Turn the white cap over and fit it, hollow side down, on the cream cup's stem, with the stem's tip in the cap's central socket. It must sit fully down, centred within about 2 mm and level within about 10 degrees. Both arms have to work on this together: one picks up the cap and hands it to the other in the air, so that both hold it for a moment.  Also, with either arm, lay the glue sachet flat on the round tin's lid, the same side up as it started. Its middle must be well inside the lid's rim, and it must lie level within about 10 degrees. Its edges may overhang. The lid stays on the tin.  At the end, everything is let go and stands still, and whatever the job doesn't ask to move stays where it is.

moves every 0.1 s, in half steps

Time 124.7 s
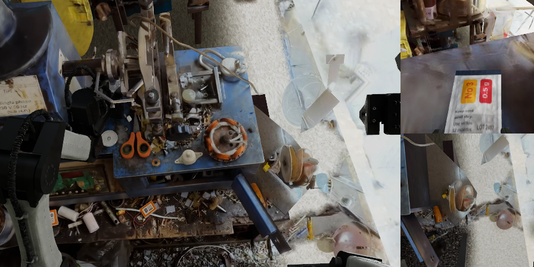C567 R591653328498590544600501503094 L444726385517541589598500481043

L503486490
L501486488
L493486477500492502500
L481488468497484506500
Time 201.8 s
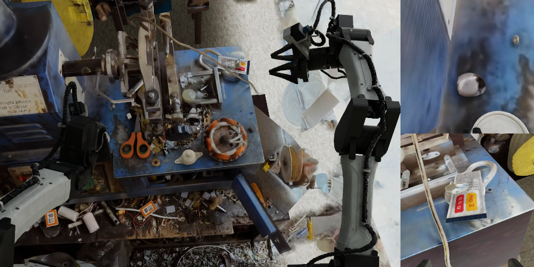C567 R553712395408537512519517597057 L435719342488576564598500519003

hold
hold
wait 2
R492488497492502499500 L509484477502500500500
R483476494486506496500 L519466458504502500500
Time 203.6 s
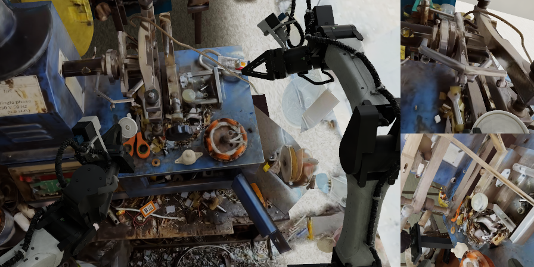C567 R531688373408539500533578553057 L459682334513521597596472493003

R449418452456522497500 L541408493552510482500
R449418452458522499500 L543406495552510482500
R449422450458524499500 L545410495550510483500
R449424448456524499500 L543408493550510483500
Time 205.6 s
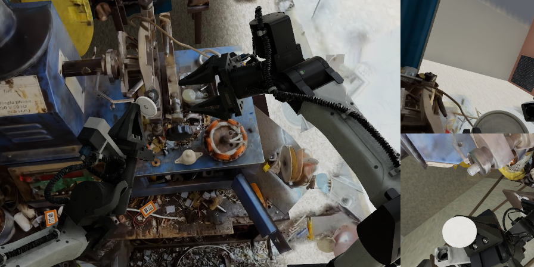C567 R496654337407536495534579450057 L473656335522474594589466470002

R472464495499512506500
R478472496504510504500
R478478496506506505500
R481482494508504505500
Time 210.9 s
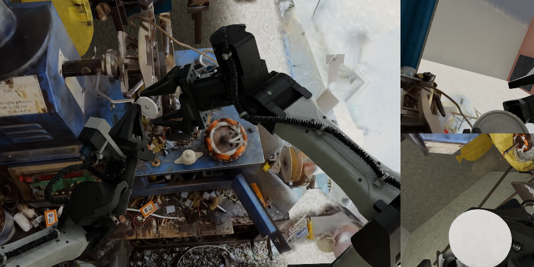C567 R480650329406533493531579447057 L473656334522474594589466469002

R487540529495508493500
R487542529495506493500
R489538523494506495500
R494522515
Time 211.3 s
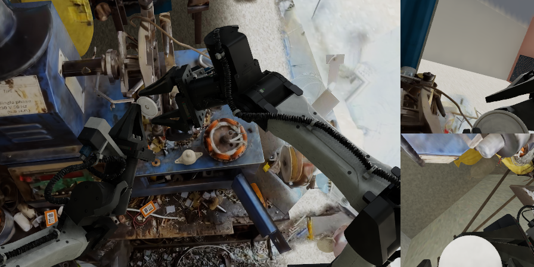C567 R479655332407535494532577444057 L473656334522474594589466469002

R497504506
hold
R502504498
R502506498
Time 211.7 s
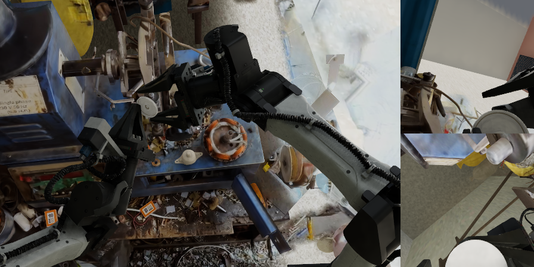C567 R478654333406534496531578445057 L473656334522474594589466469002

R502506496
R502506496
R502506496
R502506496
R502504496
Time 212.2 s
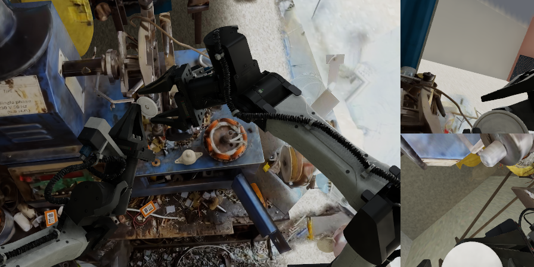C567 R478655333406535496531577444057 L473656334522474594589466469002

R502500498
R500496498
R500494498
R500494498
R500494498
R500494498
R500496498
R500496498
R500494498
R500496498
R500496498502500500495
R500496498502500500495
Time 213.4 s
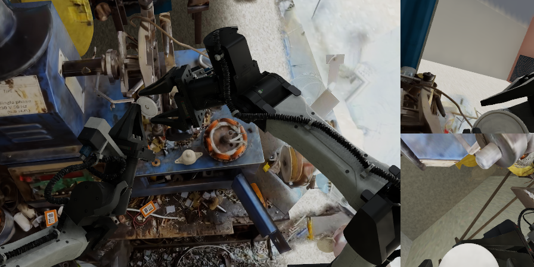C567 R478656333406535495531577444054 L473656334522474594589466469002

R500496498500500500490
R500496498500500500490
R500496498500500500490
R500496498500500500490
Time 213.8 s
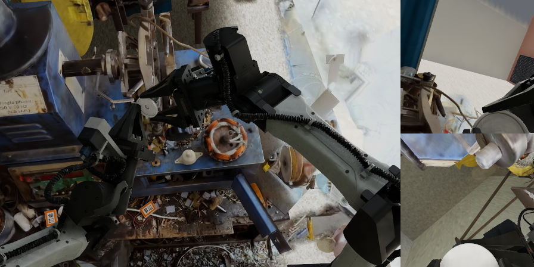C567 R478656333406535495531577444044 L473656334522474594589466469002

R500496500500500500490
R500496498500500500495
R500496500500500500495
R500496500500500500495
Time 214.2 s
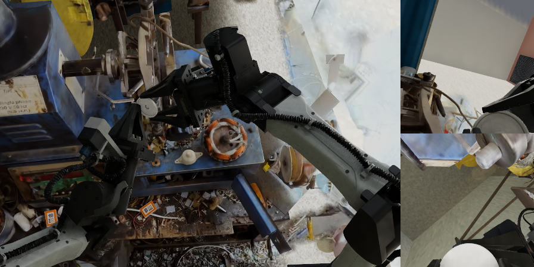C567 R478656333406535495531577444044 L473656334522473594589466469002

R500496498500500500505
R500496500
R500496500
hold
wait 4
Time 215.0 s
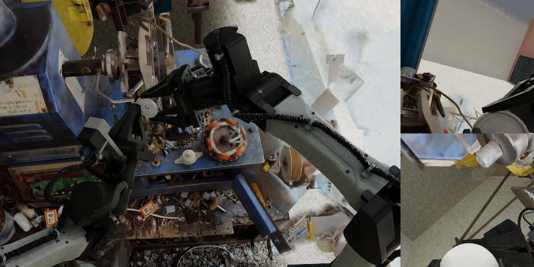C567 R478655333407535495532576444044 L473656334522473594589466469002

L500502502500500502514
L500502502500500502509
hold
hold
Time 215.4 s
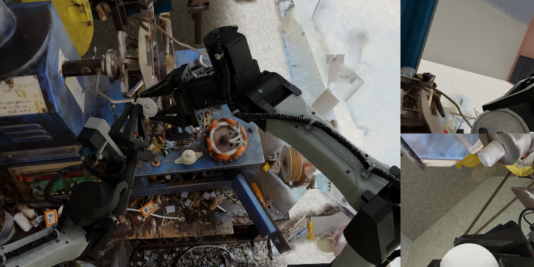C567 R478655333407535496531577444044 L473656334522473594589466469012

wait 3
L494510495496498504500
L487516489491494505500
L477516475491490505500
L466512464492486503500
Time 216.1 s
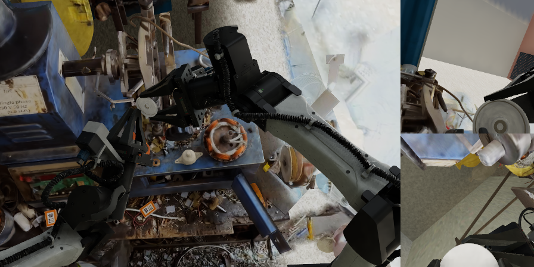C567 R478655333407535496531577444044 L472657331523475594589466470012

R506510505511506495500 L472508443498494502500
R509520511519512490500 L480506427502502502500
R511524513523514489500 L487504436504504504500
R516532502536514484500 L489524454500512514500
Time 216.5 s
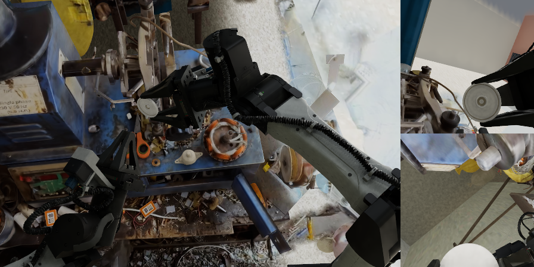C567 R479656333408538500532578446044 L470657320527473592587466464012

R519538494546512481500 L489548469497518526500
R522544484557510478500 L498568484492528535500
R524542485563510477500 L512572497492536539500
R525542489565510477500 L530574505487542543500
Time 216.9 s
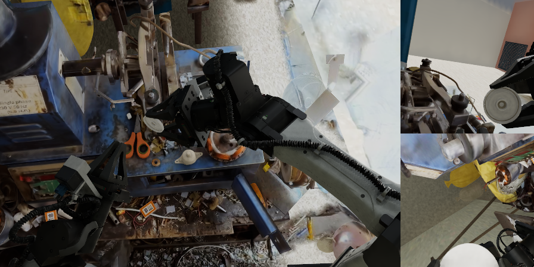C567 R481662327411545508538583459044 L466662317536476590587474459012

R527542493567510475500 L540582502483550544500
R526542499567510475500 L539574496483552540500
R528542501567512475500 L533566492484552538500
R530540505567512475500 L530562485484556536500
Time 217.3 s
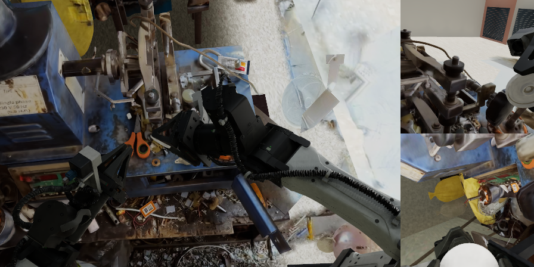C567 R484668321417552521548585480044 L467674320555494584582486445012

R529540509567512477500 L528556483484556536500
R530536515569512478500 L524546485486556533500
R532536518569512478500 L521532488490556531500
R532532522567514477500 L517530488493558527500
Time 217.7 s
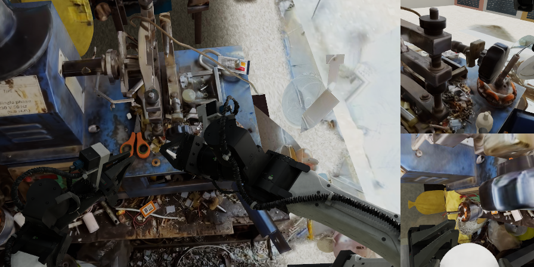C567 R489678317424554536559581504044 L467686319572516567569492428012

R532530524567514477500 L516532484495560526500
R533526526567516477500 L513546489499560524500
R536526524567516477500 L512556497504556523500
R529510525554514486500 L510536499508542515500
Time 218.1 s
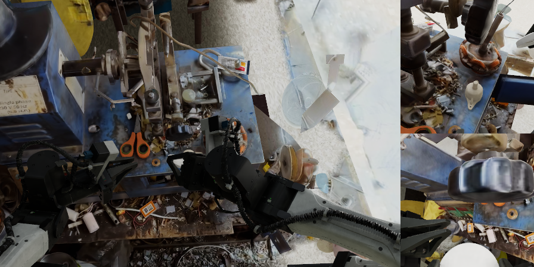C567 R492685316431552550568570522044 L468698319583530546551492414012

R529506525552514486500 L516530516523532511500
R531504526556516486500 L520526534537524508500
R528504519546514487500 L516516540534516506500
R532512518546514485500 L516514538532510504500
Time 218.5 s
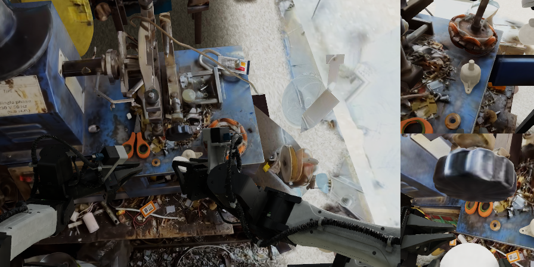C567 R495689317435546561573560532044 L469708320586533539543496410012

R536514518550516483500 L520514536530506501500
R543528513555516476500 L522536519512506499500
R545534511555518472500 L520544502498504500500
R545534513557518472500 L510520501
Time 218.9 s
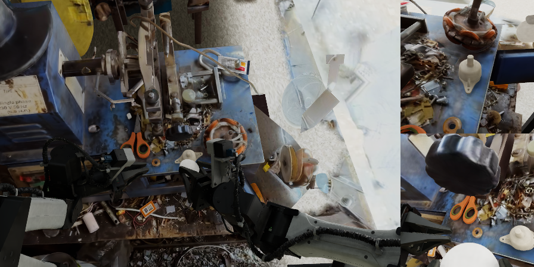C567 R498693315440538571579545542044 L472714321587533536539498408012

R547540513556520470500 L506506505
R545544511554516470500 L501502508
R539536510553512472500 L501504508
R530538517546510471500 L499506506
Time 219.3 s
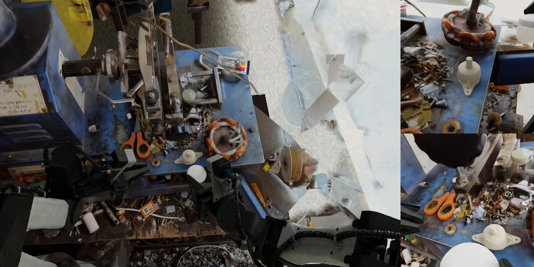C567 R502702315446532578584525548044 L472714321588532536538500408012

R524534521537508474500 L500506504
R520530522531508477500 L500506504
R522518519524508485500 L500504504
R524520521516510486500
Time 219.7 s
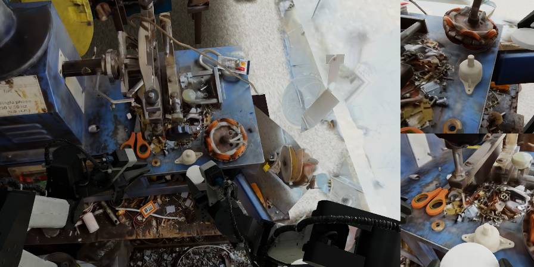C567 R501707316447527581585509552044 L472715322587532537539499408012

R524518523511510487500
R524526523508510487500
R521528525505510489500
R519524526505510491500
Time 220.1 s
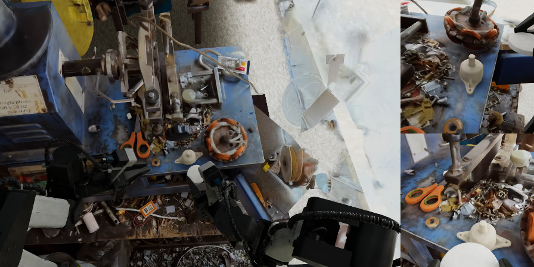C567 R502710317449528581585505552044 L472715322587532537540499408012

R515520526505510491500
R511518525503508492500
R510516521503508492500
R512516517503506492500
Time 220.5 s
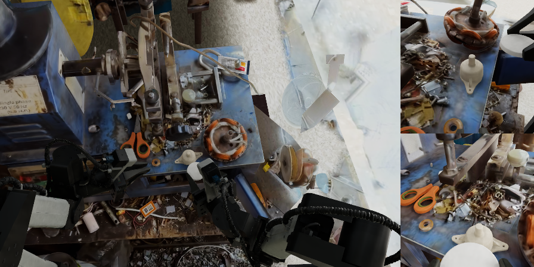C567 R501711319450528582586505551044 L472715322587532537540499408012

R515518514503506492500
R517518512503506490500
R515518512503506492500
R515516512503504492500
